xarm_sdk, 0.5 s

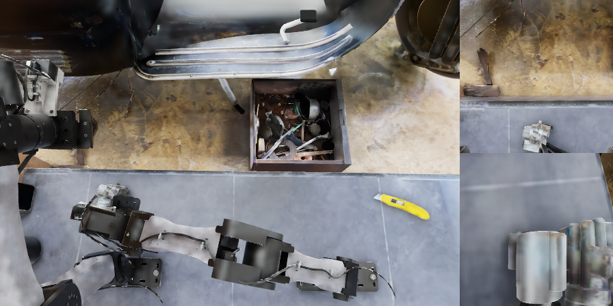R 160 298 24, 39 47 -79, 92 -21 33, 15. L 279 313 307, 46 0 -89, -1 -100 -1, 92. Camera 44 -5 885, 30 1 -95, 2 -100 0
right.set_servo_cartesian([160.2, 297.5, 23.9, 157.4, -30.8, 89.0])
right.set_gripper_position(139)
left.set_servo_cartesian([278.8, 312.6, 307.0, -179.6, -27.2, -0.8])
left.set_gripper_position(850)

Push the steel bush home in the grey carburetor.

right.set_servo_cartesian([160.8, 300.8, 24.1, 157.5, -30.6, 89.0])
right.set_gripper_position(79)
left.set_servo_cartesian([278.6, 312.5, 307.1, -179.6, -27.2, -0.8])
